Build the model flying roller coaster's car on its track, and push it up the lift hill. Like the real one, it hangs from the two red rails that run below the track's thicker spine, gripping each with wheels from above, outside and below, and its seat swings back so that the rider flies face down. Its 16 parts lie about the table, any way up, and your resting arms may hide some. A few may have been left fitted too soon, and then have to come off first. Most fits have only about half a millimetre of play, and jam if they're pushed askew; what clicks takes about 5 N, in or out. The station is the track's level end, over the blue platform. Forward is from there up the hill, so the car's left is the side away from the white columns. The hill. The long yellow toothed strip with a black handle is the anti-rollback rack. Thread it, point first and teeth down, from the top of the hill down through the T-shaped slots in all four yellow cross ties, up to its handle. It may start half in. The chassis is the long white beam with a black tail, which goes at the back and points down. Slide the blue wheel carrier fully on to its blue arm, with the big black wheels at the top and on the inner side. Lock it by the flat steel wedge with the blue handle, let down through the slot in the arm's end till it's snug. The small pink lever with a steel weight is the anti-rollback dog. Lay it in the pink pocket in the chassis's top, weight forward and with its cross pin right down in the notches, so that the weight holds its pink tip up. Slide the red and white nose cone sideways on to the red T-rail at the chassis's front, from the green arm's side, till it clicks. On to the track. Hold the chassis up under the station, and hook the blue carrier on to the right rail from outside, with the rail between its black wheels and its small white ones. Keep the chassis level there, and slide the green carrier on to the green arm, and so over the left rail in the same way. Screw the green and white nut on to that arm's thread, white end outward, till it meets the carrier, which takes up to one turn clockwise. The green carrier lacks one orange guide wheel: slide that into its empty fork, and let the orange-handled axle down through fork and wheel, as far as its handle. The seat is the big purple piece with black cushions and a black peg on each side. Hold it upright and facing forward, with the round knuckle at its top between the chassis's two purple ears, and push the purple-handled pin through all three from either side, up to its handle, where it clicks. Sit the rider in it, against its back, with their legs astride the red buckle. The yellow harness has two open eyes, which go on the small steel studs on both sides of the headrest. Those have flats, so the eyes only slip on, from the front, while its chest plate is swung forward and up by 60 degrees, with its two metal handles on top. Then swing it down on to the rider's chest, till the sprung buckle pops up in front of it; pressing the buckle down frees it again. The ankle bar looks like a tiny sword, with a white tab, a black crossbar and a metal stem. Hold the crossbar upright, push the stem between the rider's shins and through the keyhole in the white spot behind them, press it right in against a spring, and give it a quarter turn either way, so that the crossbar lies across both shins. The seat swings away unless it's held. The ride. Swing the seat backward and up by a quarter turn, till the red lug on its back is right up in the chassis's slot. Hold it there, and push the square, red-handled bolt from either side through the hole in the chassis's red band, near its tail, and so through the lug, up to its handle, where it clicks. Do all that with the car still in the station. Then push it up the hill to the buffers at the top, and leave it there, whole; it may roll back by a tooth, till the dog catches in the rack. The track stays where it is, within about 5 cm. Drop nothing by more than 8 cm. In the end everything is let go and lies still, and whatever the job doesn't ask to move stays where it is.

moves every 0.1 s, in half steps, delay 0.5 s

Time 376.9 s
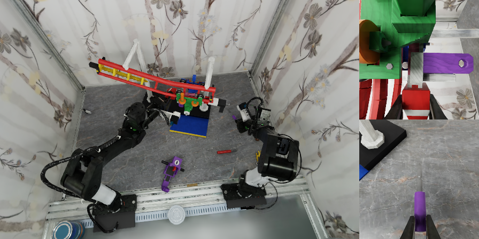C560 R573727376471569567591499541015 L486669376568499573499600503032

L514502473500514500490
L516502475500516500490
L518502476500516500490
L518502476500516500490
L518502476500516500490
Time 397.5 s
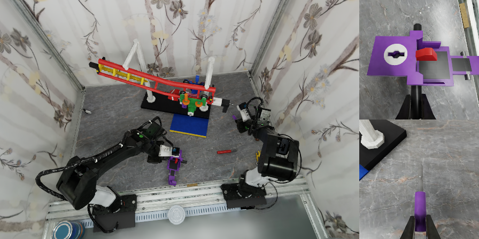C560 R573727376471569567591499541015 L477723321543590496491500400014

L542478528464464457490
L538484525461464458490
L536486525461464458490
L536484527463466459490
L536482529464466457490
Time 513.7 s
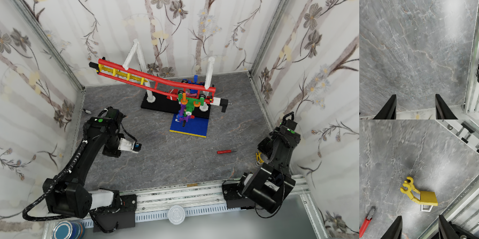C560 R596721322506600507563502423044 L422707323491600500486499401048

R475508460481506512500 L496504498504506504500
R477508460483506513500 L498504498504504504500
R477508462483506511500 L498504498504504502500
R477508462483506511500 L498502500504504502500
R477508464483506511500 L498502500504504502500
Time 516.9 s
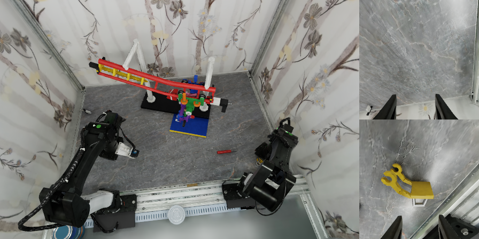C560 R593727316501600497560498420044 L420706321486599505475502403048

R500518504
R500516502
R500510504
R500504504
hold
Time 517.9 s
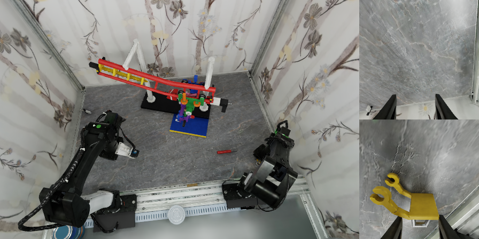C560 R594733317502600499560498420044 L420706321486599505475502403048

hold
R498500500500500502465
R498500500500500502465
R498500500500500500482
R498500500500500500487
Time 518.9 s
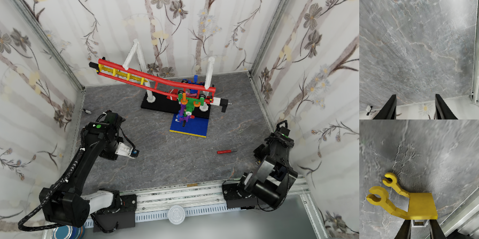C560 R594733317502600499560498420023 L420706321486599505475502403048

R502426504
R500442500
R496466496
R493482491
R496486496
R500486500
R502486502
R502486502
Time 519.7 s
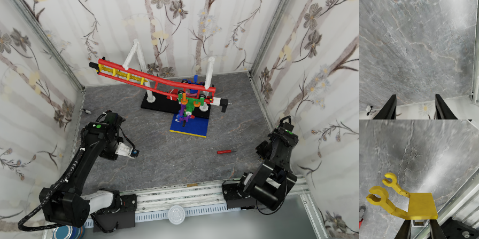C560 R594725318502600499560498420023 L420706321486599505475502403048

R502486504
R502486504
R504486504
R504486504
R503488506
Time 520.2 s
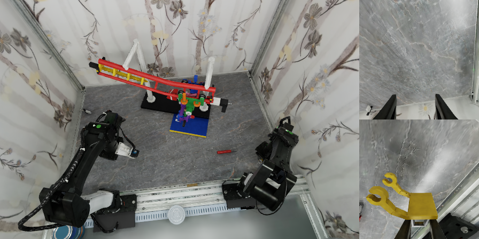C560 R593725317501600497560497420023 L420706321486599505475502403048

R503488506
R503488506
R503488506
R503488506
R504490504
R502492502
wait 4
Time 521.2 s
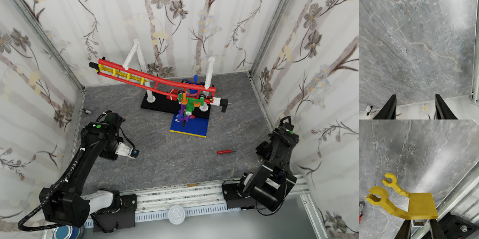C560 R593724317501600498560498420023 L420706321486599505475502403048

R469496505502490500490
R441494513502480500490
R416492515502474500490
R431498504498484502490
R432502498494490503490
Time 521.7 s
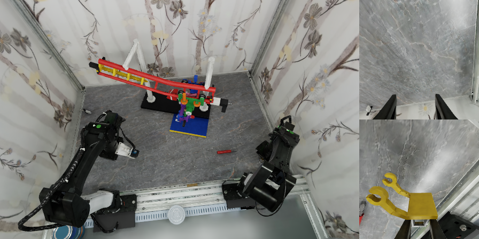C560 R593723317501600498560498420023 L420706321486599505475502403048

R426504498492490503490
R412502500494482501490
R436502498496490502490
R438500501498492500490
R434498502498492500490
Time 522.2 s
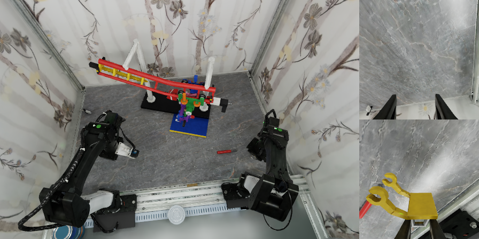C560 R582720321502600502573500431023 L420706321486599505475502403048

R415496507498482500490
R439498507498490498490
R439500505498492498490
R431502504498490498490
R415502507500482498490
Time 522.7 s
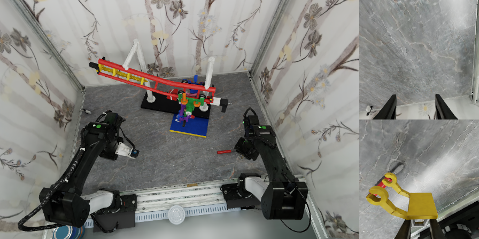C560 R566720322501600501584500446023 L420706321486599505475502403048

R437504509502488498490
R437504507502490500490
R429506504502486500490
R411506502502478500490
R429508504502486500490
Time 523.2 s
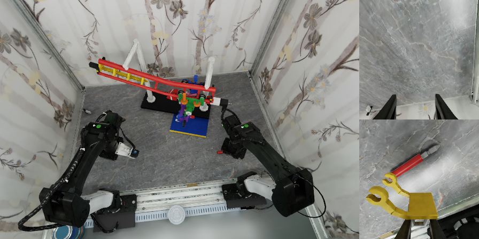C560 R551719322501600499592499461023 L420706321486599505475502403048

R432510500504486500490
R426510496502484500490
R410512492502476500490
R430512498502484500490
R432514494504484500490
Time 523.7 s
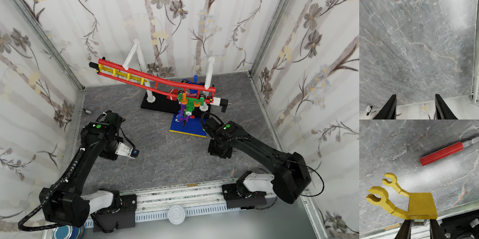C560 R536719322501600499597499476023 L420706321486599505475502403048

R429516488502482500490
R411518482502476500490
R431516490502482500490
R431518488502482500490
R429518484502480500490
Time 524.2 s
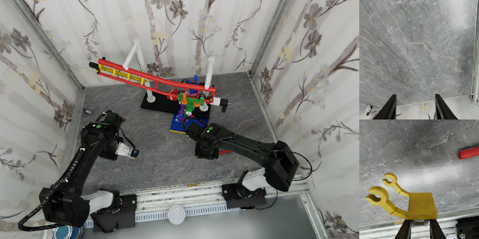C560 R523720320500600500599499489023 L420706321486599505475502403048

R414522476502474498490
R433522482502480498490
R439522483502482498490
R445522485502482498490
R441522483502480498490
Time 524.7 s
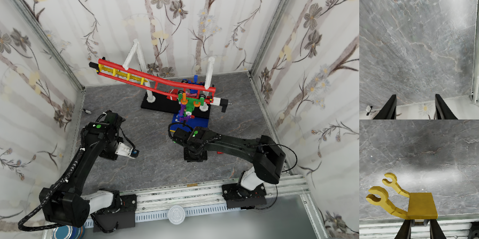C560 R510721317500600500600500503023 L420706321486599505475502403048

R447522481502480498490
R459522486502484498490
R473518492502488498490
R484526495502492498490
R492530497
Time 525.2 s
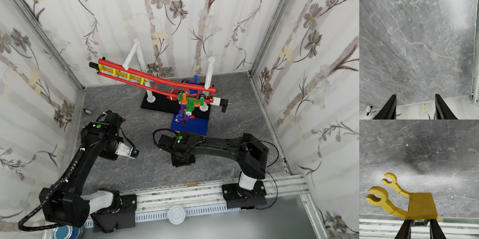C560 R495723313500600500598500518023 L420706321486599505475502403048

R494536497
R498540496
R503544494501498494490
R507546493501498492490
R507542493501498492490
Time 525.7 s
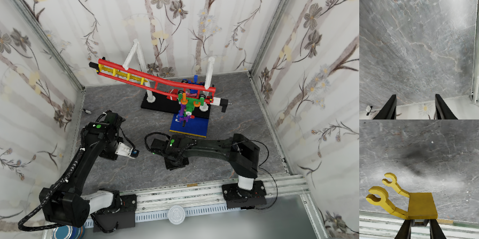C560 R490724311499600500597501524023 L420706321486599505475502403048

R507536493501498492490
R507532493501498494490
R509528493501498494490
R509528493501498492490
R509528493501498492490
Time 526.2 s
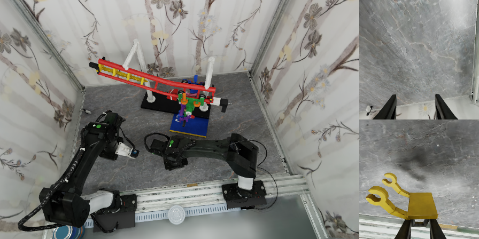C560 R489727312498600501597502525023 L420706321486599505475502403048

R509526493501498492490
R509526493501498492490
R509526493501498492490
R509526493501498492490
R509526493501498492490
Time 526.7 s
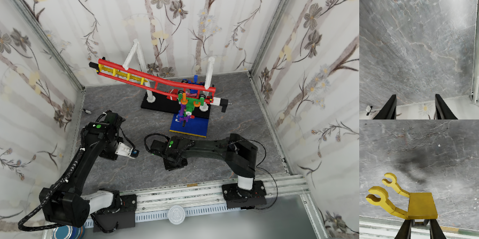C560 R489728312497600501597502525023 L420706321486599505475502403048

R508524495501498494490
R508516499
R504506502
R500502504
R500500504
hold
R502500504
hold
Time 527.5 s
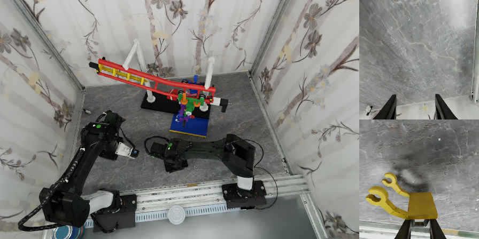C560 R490731310500600500597500526023 L420706321486599505475502403048

hold
hold
R502500504
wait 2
R502506502
R500510500
R500514500
R500516500
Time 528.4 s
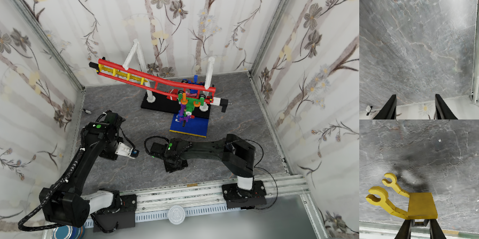C560 R489731311500600500597500526023 L420706321486599505475502403048

R500518500
R500520500
R498514502
R500500500
R500500500
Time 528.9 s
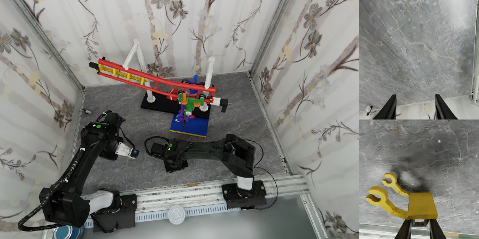C560 R490732311500600501597500526023 L420706321486599505475502403048

R500498500
R498496500
R498494500
R498492500
R498490498
R498492500
R498490500
R498490500
R498490500500500502523
R498490500500500502523
R498490500500500502517
R498490498
R498490500
R498490500
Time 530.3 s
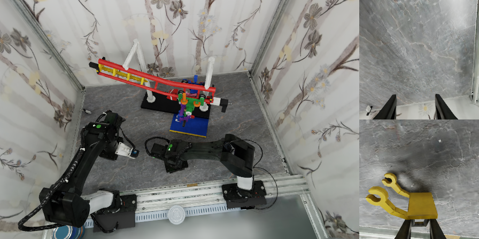C560 R490733311500600501597499526025 L420706321486599505475502403048

R498462498
R498436498
R499422506501504508500
R501418514504506518500
R512434527505512531500
R517450540507518539500
R520470548506522545500
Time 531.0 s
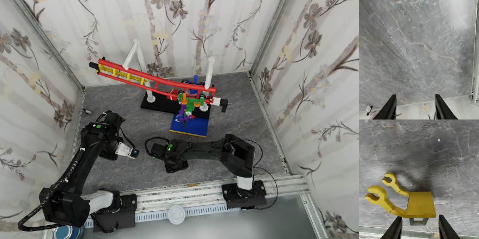C560 R490732311502600500597498526044 L420706321486599505475502403048

R508474549508520551500
R494472550509518555500
R485466551511518559500
R481462553511518561500
R483460553511516563500
